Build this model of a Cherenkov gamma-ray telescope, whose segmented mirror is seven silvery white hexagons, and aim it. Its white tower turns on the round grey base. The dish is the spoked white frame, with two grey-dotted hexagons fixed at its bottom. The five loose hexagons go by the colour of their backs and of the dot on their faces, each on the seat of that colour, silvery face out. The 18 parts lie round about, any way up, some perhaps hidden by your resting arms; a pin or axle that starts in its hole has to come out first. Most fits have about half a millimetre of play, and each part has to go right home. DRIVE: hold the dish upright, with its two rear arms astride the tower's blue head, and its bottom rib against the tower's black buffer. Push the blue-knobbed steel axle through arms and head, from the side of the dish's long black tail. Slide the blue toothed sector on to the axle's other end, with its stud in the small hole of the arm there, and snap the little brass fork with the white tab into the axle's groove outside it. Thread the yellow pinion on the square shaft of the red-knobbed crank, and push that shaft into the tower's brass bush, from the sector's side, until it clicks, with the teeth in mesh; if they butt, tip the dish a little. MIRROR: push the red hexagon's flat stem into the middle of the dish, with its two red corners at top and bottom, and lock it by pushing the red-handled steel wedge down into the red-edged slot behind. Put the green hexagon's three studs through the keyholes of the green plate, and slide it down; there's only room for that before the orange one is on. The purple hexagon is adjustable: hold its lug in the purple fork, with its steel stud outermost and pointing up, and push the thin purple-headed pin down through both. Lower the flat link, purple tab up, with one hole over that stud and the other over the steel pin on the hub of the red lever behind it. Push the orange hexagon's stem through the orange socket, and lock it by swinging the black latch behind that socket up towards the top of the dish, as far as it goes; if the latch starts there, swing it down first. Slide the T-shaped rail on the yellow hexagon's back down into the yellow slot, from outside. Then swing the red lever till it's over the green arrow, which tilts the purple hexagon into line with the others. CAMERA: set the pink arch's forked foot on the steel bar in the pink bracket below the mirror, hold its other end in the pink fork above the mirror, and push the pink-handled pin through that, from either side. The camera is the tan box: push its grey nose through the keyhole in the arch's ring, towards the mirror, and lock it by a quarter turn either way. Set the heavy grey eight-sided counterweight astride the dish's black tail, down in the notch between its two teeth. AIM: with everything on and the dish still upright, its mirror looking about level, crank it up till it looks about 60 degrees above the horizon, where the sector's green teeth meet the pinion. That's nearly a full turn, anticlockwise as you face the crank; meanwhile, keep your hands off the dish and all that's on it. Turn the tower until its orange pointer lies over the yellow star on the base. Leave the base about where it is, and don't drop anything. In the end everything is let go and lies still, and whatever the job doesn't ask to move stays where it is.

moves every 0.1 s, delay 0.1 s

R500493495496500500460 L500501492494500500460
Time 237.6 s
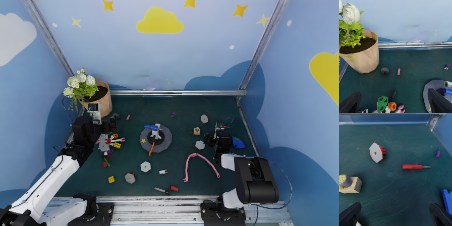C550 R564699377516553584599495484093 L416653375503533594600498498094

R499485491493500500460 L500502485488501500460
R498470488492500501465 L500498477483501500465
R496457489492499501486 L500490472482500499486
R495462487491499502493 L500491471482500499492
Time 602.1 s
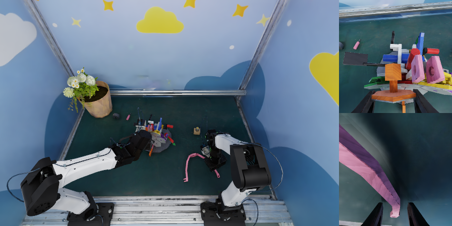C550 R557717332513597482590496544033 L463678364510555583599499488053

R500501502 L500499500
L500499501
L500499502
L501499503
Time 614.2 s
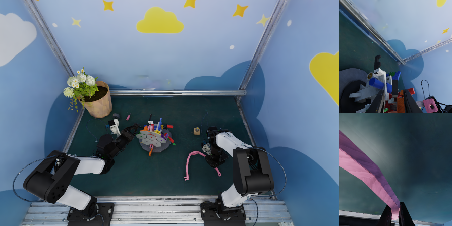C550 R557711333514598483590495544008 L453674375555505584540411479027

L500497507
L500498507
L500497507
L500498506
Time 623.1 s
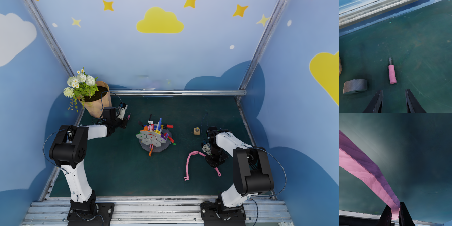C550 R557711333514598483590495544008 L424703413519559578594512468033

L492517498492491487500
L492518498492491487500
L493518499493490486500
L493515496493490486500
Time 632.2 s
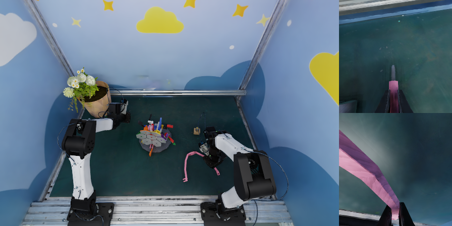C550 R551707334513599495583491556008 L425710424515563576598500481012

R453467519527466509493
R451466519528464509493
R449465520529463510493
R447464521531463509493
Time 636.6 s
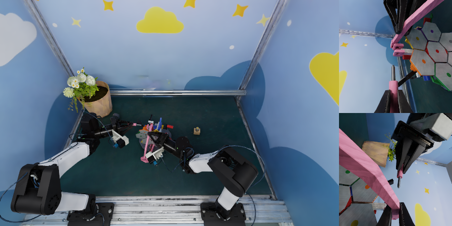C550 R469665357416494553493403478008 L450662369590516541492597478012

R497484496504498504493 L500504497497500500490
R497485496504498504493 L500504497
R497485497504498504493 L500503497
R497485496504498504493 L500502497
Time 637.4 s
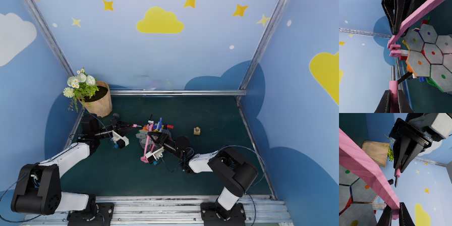C550 R469664357416494553493403478008 L450663368590518541492596474012

R497485496504498504493 L500498500
R497485496504498504493
R498486497504498504493
R498486496504498504493
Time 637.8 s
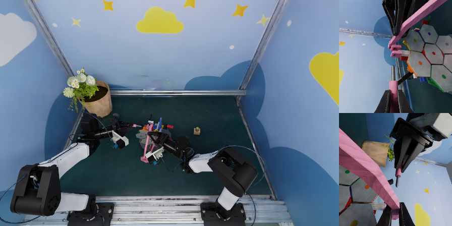C550 R469664357416494553493403478008 L450663368590518541492596475012

R497487497502500501493
R496488498500501498493
R499486497
R503485495
R507499498497503496493
R509523504491505492493
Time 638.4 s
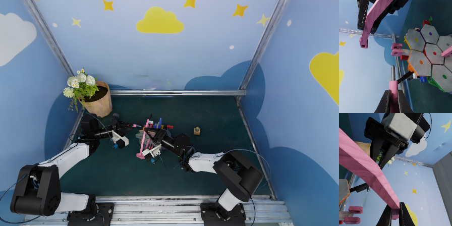C550 R467651355414483549501405468008 L450663368590518541492597475012

R503536509489506490493
R500538511488506489493
R499540512488506489493
R499546513487506489493
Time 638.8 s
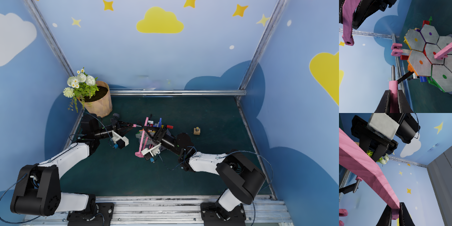C550 R466646354414479547504406465008 L450663368590518541492597475012

R501553513486507488493
R502556513486507488493
R505552512487507489493
R507551513488508489493
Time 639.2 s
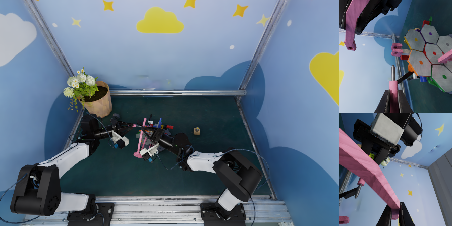C550 R464648354414481546503406466008 L450663368590518541492597475012

R508548512488508489493
R508547511488508489493
R509546511487508489493
R509546511487508489493
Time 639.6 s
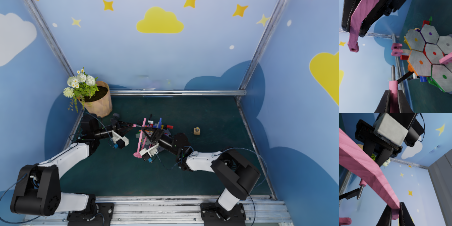C550 R463649354414480546503406466008 L450663368590518541492597475012

R509547512487508489493
R509547512487508489493
R508546510487507489493
R506540508489505490493
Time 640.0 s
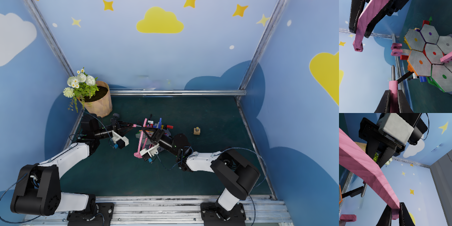C550 R464652355415483549500405468008 L450663368590518541492597475012

R503528505492503493493
R501517503494501496493
R501509501496500497493
R500504500
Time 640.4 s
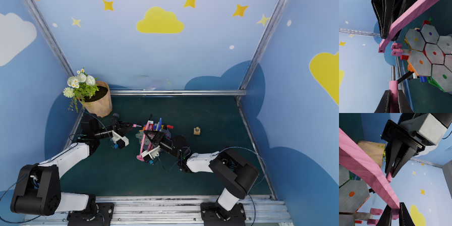C550 R465660357416493553493403476008 L450663368590518541492597475012

hold
R500497500
R500495499
R500495499
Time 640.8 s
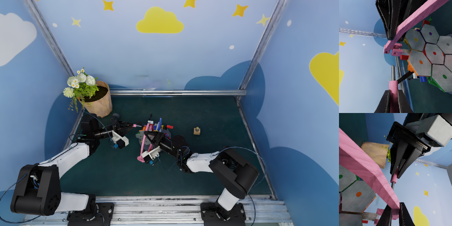C550 R465662357416496554491403478008 L450663368590518541492597475012

R500495499
R500495499
R500495500
R500495499
R500495499
R501493498503499503493
R502491497505499505493
R503494497505499505493
R503501497504499504493
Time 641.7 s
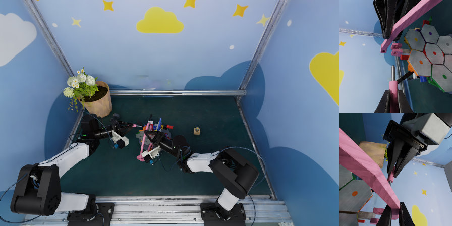C550 R466660357416492553493403476008 L450663368590518541492597475012

R502505498
R500508499
R499507500
R499507500
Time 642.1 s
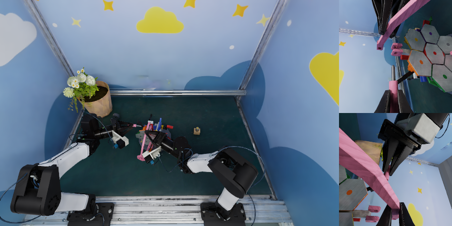C550 R466659356416488552497404473008 L450663368590518541492597475012

R499509500
R499509500
R499509500
R499506500
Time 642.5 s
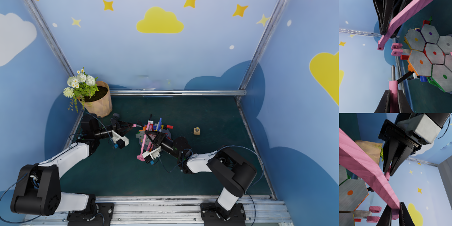C550 R466660356416489552496404473008 L450663368590518541492597475012

hold
hold
hold
hold
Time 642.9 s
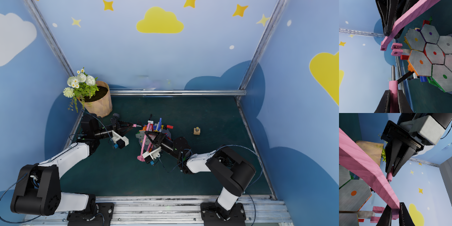C550 R466661356416489552496404473008 L450663368590518541492597475012

hold
R500502500499500499493
R499503501498500498493
R499504501
R499506501
R499504500
R499504500
R499504500
R499504501
R500503501
R500503501
R500502500
R500502500
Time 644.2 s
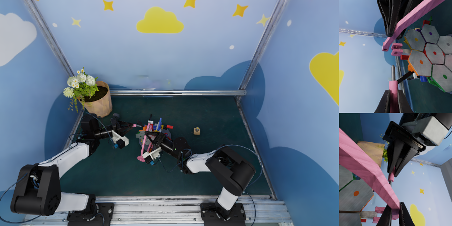C550 R466662356416490553495404474008 L450663368590518541492597475012

hold
hold
hold
hold
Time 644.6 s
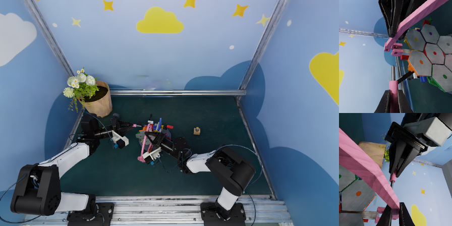C550 R466662356415491553495403475008 L450663368590518541492597475012

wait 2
R500500500
R500501500
R500503500
R500504500
R500505500
R500504500
R500505500
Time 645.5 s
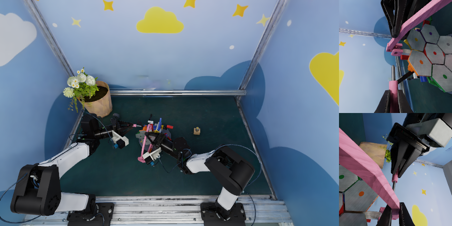C550 R466664356415492553494403475008 L450663368590518541492597475012

R500506500
R500508500
R500509500
R500507500
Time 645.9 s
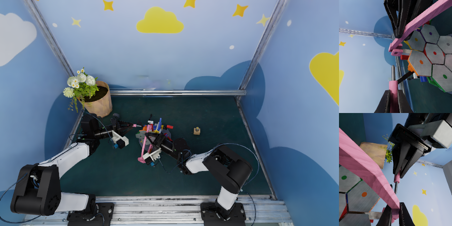C550 R466665356415491553494403475008 L450663368590518541492597475012

R500504500
hold
hold
hold
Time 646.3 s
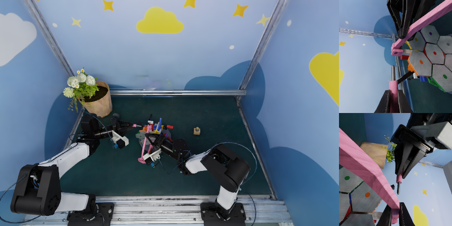C550 R466666356415491553494403475008 L450663368590518541492597475012

hold
hold
hold
hold
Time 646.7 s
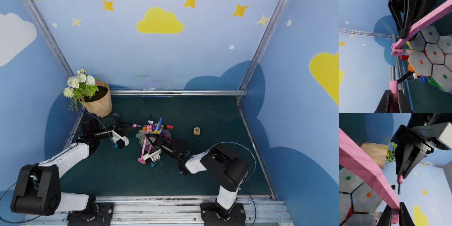C550 R466667356415491553495403475008 L450663368590518541492597475012

L501501501501508497490
L503503503502516495490
L506504503501514495490
L507502500502509497490
L507497495503505498490
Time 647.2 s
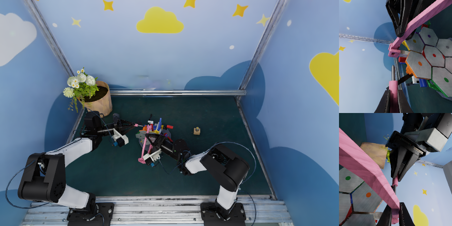C550 R466667356415491553495403475008 L452665371594515531493596474012

L507497497502503499490
L509500497
L508502497
L508504499
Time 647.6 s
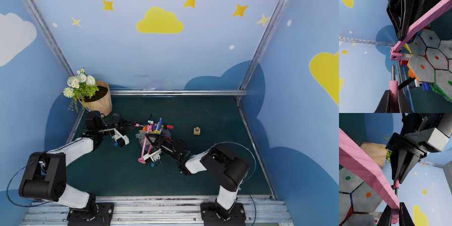C550 R466667356415491553495403475008 L454664370595513529493597477012

L506505500
L505505500
L502505501
L500505501
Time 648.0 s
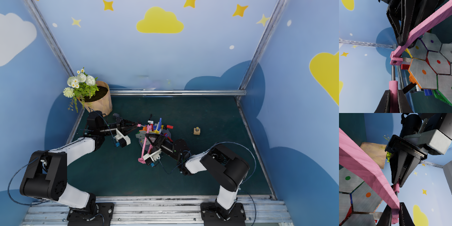C550 R466667356415491553495403475008 L455664370595513528493597478012

L500505500
L500505500
L500505500
L500505500
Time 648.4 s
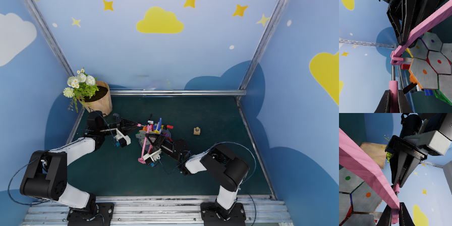C550 R466667356415491553495403475008 L455664370595513528493597478012

L500505499
L500505499
L500504498
L500503499
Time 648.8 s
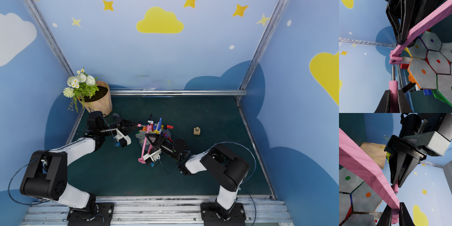C550 R466667356415491553495403475008 L455665370595513529493597477012

hold
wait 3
R500501500
R500501499
R500501499 L501500500500501499490
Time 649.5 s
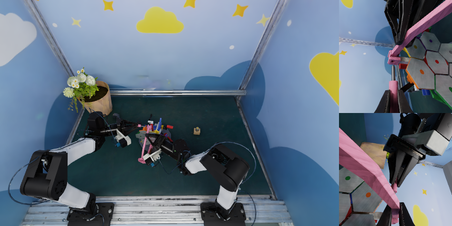C550 R466667356415491553495403475008 L455665370595514529493597476012

L503500500
L505499500
L505499499
L505498499
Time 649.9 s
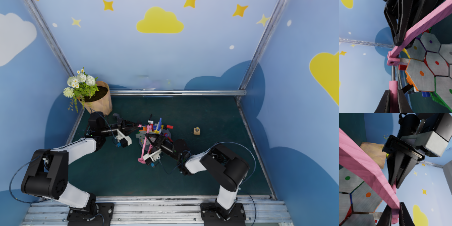C550 R466667356415491553495403475008 L457666370595513528494597476012

L505499500
L505499500
L505499500
L504500500
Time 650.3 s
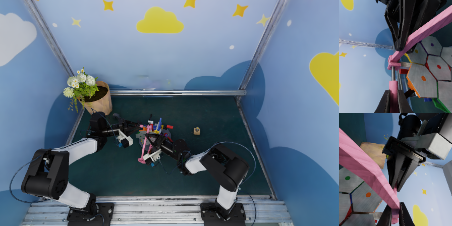C550 R466667356415491553495403475008 L458665369595513528494597476012

L505500499
L503500499
hold
hold
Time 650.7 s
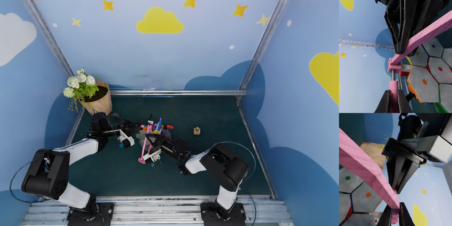C550 R466667356415491553495403475008 L459665369595513528494597477012

hold
L502500499
L504499499499499501490
L506499499
L506499499
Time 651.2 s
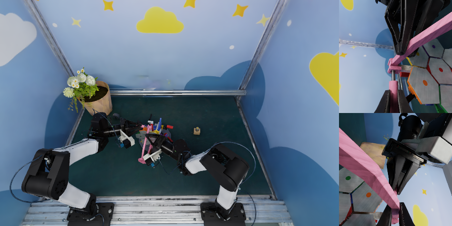C550 R466667356415491553495403475008 L460665369595513528494597477012

L507499499
L506499499
L506499499
L505499499
